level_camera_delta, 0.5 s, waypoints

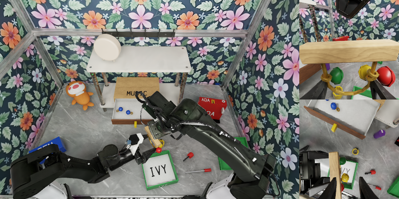R 38 594 356, -18 89 42, 90 -3 45, 37. L 9 695 340, 87 0 49, 49 0 -87, 68. Camera 883, 1 76 65, 100 -1 0

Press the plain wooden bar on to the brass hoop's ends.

R612561532471513485501 L498540493489503525489
